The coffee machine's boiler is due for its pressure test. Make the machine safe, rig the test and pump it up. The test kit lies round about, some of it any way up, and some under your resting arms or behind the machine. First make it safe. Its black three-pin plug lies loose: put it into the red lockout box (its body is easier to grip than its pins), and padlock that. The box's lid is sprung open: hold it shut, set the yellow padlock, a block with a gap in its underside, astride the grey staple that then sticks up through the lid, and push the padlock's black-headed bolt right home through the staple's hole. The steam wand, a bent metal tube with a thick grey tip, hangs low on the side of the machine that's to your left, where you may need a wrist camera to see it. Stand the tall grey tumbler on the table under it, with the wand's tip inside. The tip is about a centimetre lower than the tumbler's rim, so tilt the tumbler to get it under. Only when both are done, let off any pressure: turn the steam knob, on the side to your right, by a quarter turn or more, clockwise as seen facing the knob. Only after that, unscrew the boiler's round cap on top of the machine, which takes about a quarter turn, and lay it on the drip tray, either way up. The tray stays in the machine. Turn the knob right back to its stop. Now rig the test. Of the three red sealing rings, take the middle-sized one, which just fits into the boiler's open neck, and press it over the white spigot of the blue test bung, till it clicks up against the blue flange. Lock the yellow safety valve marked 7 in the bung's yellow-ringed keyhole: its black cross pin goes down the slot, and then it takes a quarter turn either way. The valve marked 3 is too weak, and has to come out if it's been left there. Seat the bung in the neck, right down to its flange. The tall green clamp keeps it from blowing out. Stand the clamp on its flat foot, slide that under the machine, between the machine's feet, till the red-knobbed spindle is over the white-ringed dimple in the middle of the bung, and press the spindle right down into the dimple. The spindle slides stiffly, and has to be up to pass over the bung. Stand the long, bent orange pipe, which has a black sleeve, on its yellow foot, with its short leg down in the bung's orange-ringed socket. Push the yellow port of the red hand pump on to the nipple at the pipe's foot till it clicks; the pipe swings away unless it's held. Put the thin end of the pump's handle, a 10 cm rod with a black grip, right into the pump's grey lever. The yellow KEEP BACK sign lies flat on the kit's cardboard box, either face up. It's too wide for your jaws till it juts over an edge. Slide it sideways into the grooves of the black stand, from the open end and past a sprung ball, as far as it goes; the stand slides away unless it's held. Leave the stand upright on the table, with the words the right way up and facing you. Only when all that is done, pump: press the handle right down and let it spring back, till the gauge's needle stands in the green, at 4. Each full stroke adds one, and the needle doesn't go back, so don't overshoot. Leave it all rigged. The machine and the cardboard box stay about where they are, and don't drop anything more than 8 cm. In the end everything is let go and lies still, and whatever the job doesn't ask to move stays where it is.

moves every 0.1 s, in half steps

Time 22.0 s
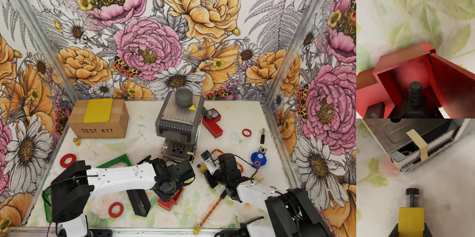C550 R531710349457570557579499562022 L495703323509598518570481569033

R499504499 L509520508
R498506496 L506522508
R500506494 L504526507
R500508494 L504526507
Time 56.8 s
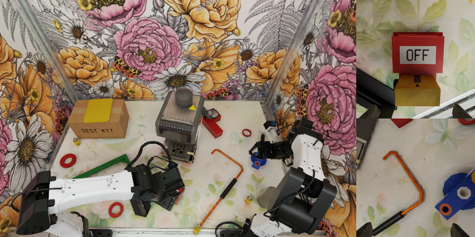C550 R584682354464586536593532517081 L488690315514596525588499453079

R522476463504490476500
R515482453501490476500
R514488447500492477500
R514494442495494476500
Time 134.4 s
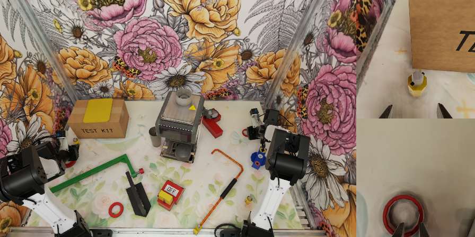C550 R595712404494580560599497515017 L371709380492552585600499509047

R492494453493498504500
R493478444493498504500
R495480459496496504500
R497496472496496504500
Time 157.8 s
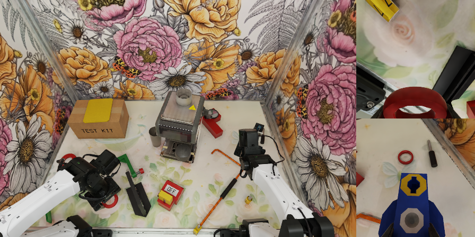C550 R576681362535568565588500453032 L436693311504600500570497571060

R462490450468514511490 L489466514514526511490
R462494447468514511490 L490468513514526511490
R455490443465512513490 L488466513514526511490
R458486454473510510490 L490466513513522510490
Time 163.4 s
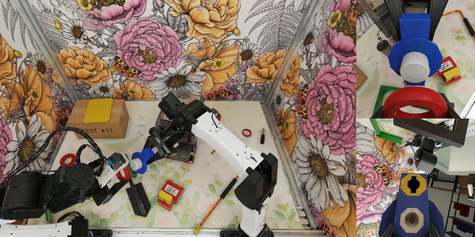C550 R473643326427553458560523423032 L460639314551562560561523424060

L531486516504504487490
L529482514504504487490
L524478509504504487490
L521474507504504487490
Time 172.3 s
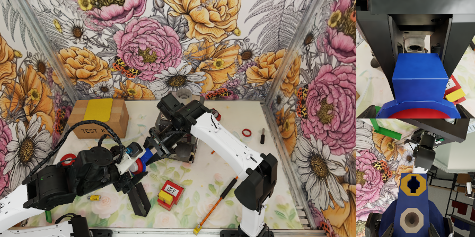C550 R472642325426552456561523424032 L470643324556557559560521423083

R504510510 L474490475
R503508506 L474482475
R501506501 L480482483
R501506501 L486482492
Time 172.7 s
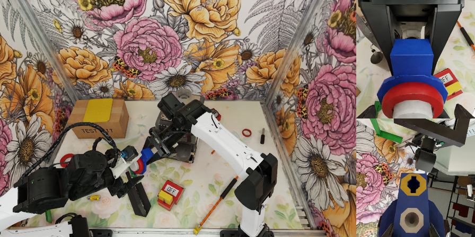C550 R473643325427553458561523424032 L468642321556558558559521422083

L489490497
L491492497
L494490497
L494488497
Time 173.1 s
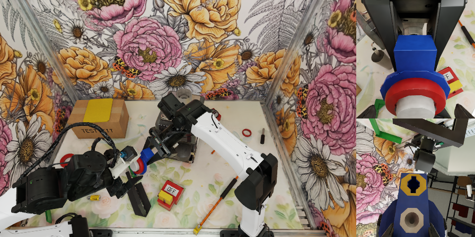C550 R473643325427554458561523424032 L467642320555559559560521422083

L496488499
L497492500
hold
hold
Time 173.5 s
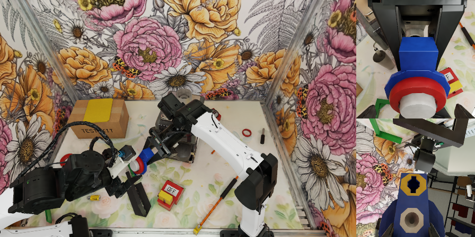C550 R473643325427554458561523424032 L466640320555559559560521423083

hold
hold
hold
hold
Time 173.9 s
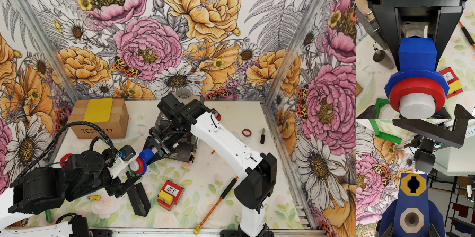C550 R473644326427554458561523424032 L466640320555559559560521423083

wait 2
L500496494
L497494489
L496494490499500499460
L494496494499498499460
L494500500500498500478
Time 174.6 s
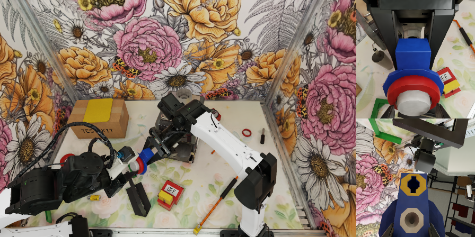C550 R473644326427554457561523424032 L466640319556559559560521422044

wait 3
L503504506
L507508510
L513510512
L517512514
L519512515
L520516517
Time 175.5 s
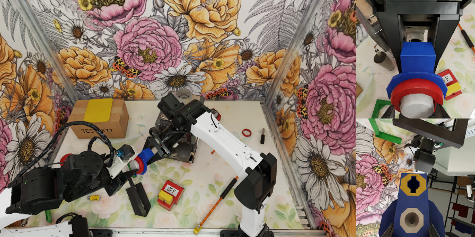C550 R473644326427554458561523424032 L467639320556557560561521424044

L520518514
L516516510501498501500
L513514507504492501500
L511512505501498501500
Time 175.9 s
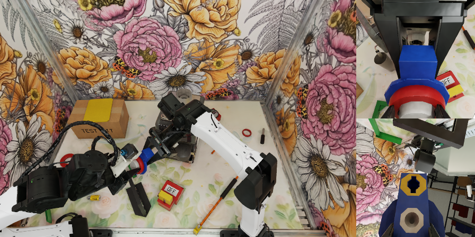C550 R473644326427554458561523424032 L468640321555557561562522424044

L509514505497504500500
L507512507494510500500
L509514505492516500500
R498498496 L511514503496510502500
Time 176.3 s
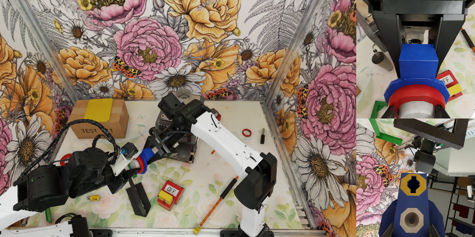C550 R473644326427554458561523424032 L468640322556559558560519423044

R498496496 L511510500501502501500
R498496496 L511510500
R500496497 L509510503
L507512507
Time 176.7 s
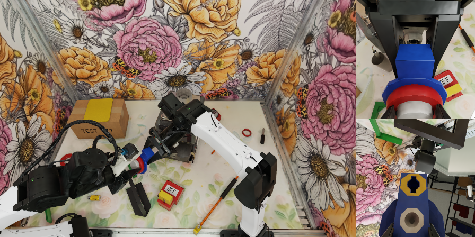C550 R473644326427554458561523424032 L468640321556558559560520422044

L509512505
L507512504
L509512503
L509512503
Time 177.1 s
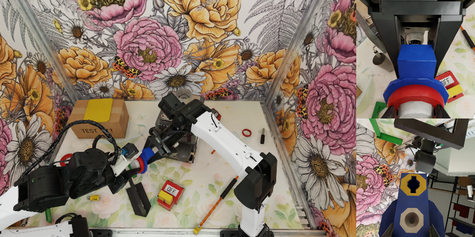C550 R473644326427554458561523424032 L468640322556558560561521423044

L507510501
L504506501
R497496497 L503506500
R497496497 L503504500
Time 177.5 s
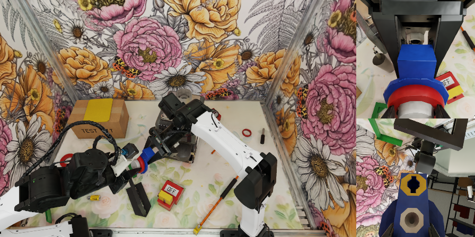C550 R473644327427555458560522423032 L468641322556557560561521423044

R497496497 L503504500
R497496497
R497496497
R497496497
R497496497 L504504504
R497496497 L507506507
R497496497 L509506505
R497496497 L507506504
R497494497 L507506504
R497494497 L507506504
R497494497 L507504504
R497494497 L507504504
R497494497 L507504504
R497494497 L507504504
R497494497 L507504504
R497494497 L507504504
R497496497 L507504504
R497494497 L507504504
R497496497 L507504504
R497496497 L498498496
R497496497 L490492485
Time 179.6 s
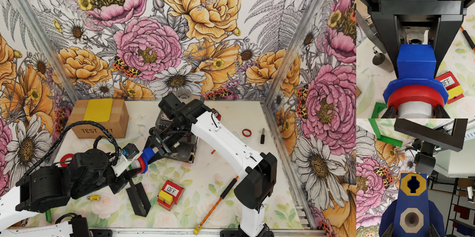C550 R473644327427555459560522424032 L468641322556557560561521424044

R499496499 L481486476
R500496497 L471480469
L460470464
R506506506 L453464460
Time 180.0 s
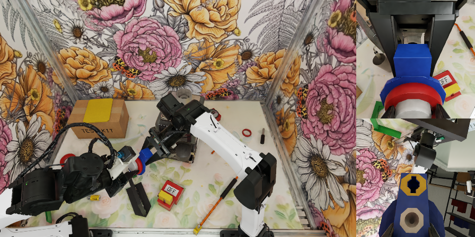C550 R471642324426550454562523425032 L467638319557557560560521423044

R510512515506506494490 L441472460495500509508
R513520521507508490490 L431486465492502514508
R524524518521502492490 L419508472489506523505
R534528511535494495490 L412524476486510529500
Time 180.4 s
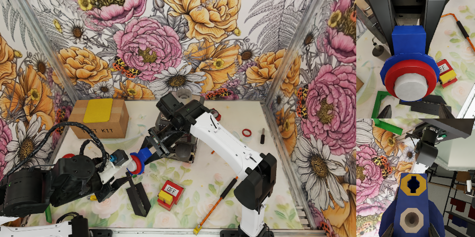C550 R471641324425549455562527426032 L460638315554563556557521421051

R541530501545486499490 L419530480486512529500
R542530493551482502490 L432526476488518527500
R542532493552480503490 L446524473488522524500
R541532498554480505490 L449524473488524524500
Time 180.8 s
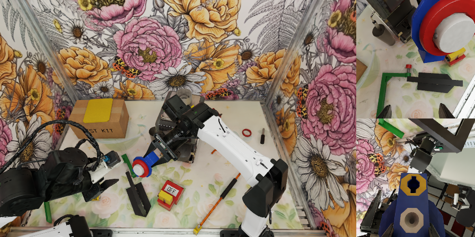C550 R477642322426554460566545439032 L450644315545574550553523418051

R540532502557478505490 L447526474486524526500
R538532503558478506490 L447530474486526529500
R538534503558478506490 L449538476484528531500
R537534502558478506490 L449542476481528534500
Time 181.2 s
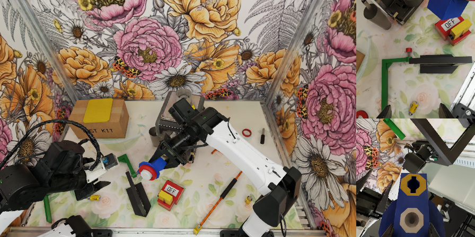C550 R482643320426558465567562460032 L443650316537583542545524414051

R538532503558478506490 L446550478480530539500
R537530505558476506490 L444556477477530541500
R535530506559478504490 L442560477475530543500
R535532506559478504490 L442558477474530542500
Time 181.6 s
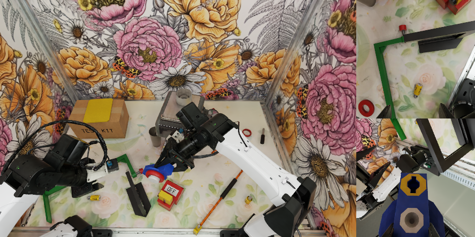C550 R487644318425560472565574484032 L436659316523593529531521407051

R535532506559478504490 L442552480477528541500
R534532508558478506490 L443548481480524539500
R533530509558478506490 L444542483481522537500
R533530509558478506490 L443540484481520537500
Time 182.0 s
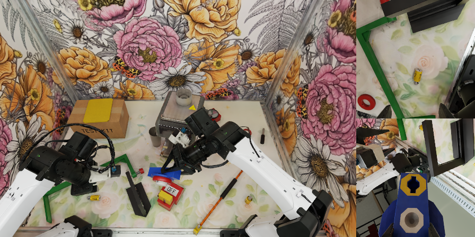C550 R492645316424561478560579510032 L430668317508598516518514403051

R533530509561478506490 L442540486481520540500
R533530509561478506490 L439542489480520541500
R533530509561478506490 L436548491480520544500
R531528511558478506490 L433552494480520544500
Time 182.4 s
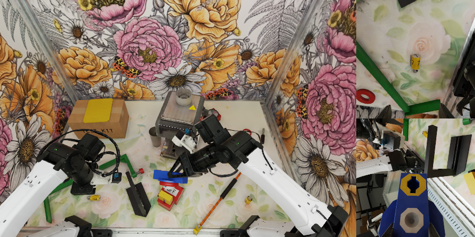C550 R497646314421559484551578537032 L423678317489599505507506400051

R530528512558478506490 L439550497482518541500
R529528511558478506490 L443548498485516538500
R530528509558478506490 L452542501488514533500
R530526506558476506490 L459540502491510527500
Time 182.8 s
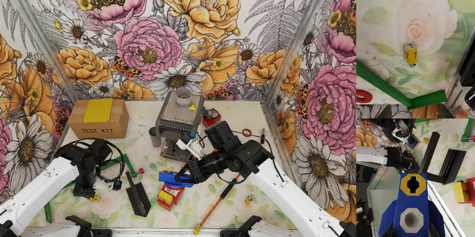C550 R502647313419557491541568560032 L417688318473596498499498400051

R530524506558476506490 L469536503492508520500
R527524504557476507490 L476534502495504514500
R527524501555474509490 L486534500497502506500
R527522501555474509490 L493532499500498500500
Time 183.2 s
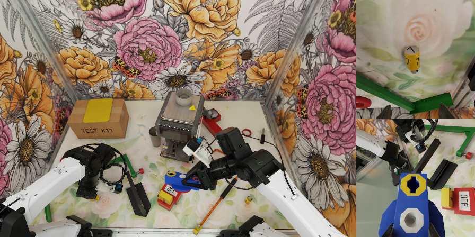C550 R507648311416554496530552580032 L415696319468595497497496400051

R524520501553474509490 L506542500504494493500
R518520501545478508490 L514548500505492489500
R516520501538480503490 L517548500505490486500
R510520504527484501490 L516532501504490487500
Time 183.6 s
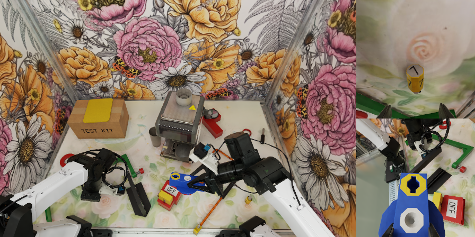C550 R510649311413549499519535592032 L416705320472596500499499400051

R514522503531484502490 L513512501501494490500
R523526497535480504490 L506498497500494494500
R518526495528484502490 L500494492
R518522493528482502490 L497492486494496500500
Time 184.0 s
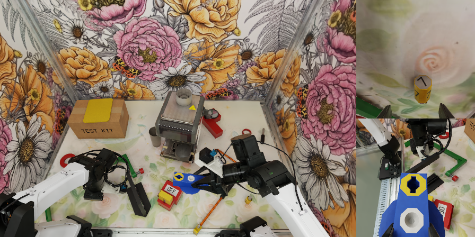C550 R513648311411546501511519598032 L418706322475597503501503400051

R515526490526482502490 L494492483494496500500
R520530491526484502490 L495492482492498500500
R520530488523484502490 L495492482493498502500
R520526488523482502490 L495492485494498500500
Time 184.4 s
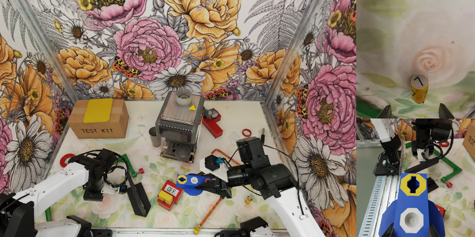C550 R515649310409542503504503600032 L417706320475597500502501400051

R517526488521482501490 L497492492
R515528487517484500490 L498492496
R510526487507488498490 L500494500
R505526489499492499490 L502496504
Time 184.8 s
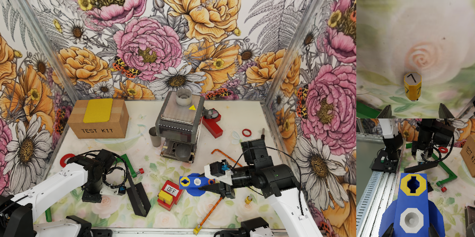C550 R517649309408540502498491600032 L417706319475597498502499400051

R503524491493494496490 L502498507
R503526494490496496490 L502498507
R503524494489498495490 L502498507
R503522494490500496490 L502500504
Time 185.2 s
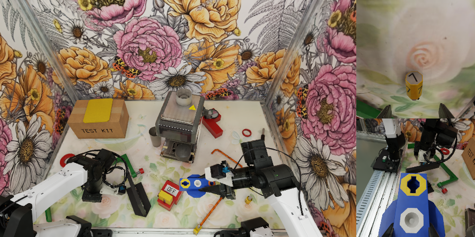C550 R517650308408540501496489599032 L417705319475597499502499400051

R504520496490500496490
R503516497491500497490
R500508500
R500504500
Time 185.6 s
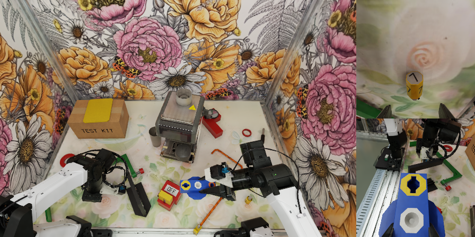C550 R518652308409541499496493600032 L417705319475597499502500400051

hold
hold
hold
hold
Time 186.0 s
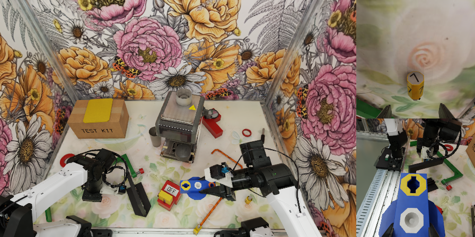C550 R518652308409541499496494600032 L417705320475597499502500400051

hold
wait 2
L499518499
L497532500
L496538499
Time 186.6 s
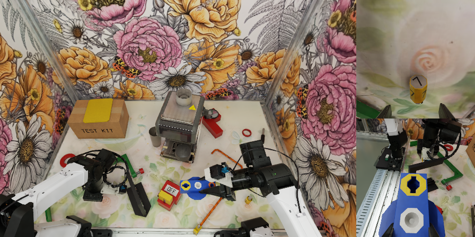C550 R518652308409541499496494600032 L417707320476597500503501400051

L493538496
L493532499
L493530499
L493528496
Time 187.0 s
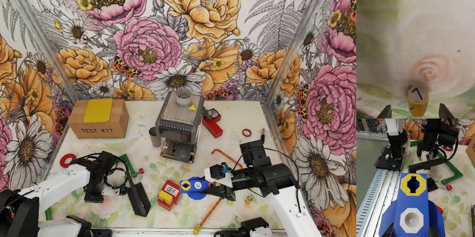C550 R518652308409541499496494600032 L417712320476597500503501400051

L493526496
L491526495
L491524495
L493522493
